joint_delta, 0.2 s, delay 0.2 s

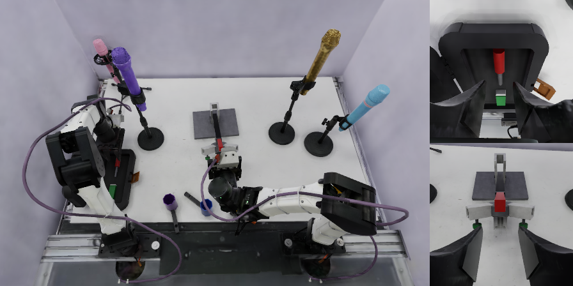R joints 73 90 41 25 66 21, 246 -7 166, 98 10 -15, 10 -100 0, 51. L joints 15 112 83 -61 0 15, 315 403 68, -1 -1 -100, 1 -100 1, 40. Camera -157 12 948, 51 1 -86, -1 -100 -1

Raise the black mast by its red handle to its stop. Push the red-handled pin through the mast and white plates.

R450543520558459461499 L499516451566501499499
